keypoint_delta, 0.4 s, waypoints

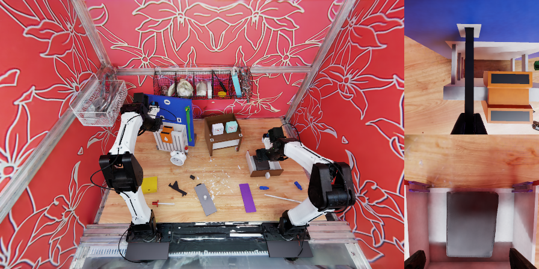R 343 773 502, -2 94 34, 100 0 6, 86. L -251 622 594, 8 88 46, 98 1 -19, 8. Camera 862, -1 75 66, 100 1 0

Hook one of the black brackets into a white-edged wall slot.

R500500500496500500504500500 L500500503494499504510499501
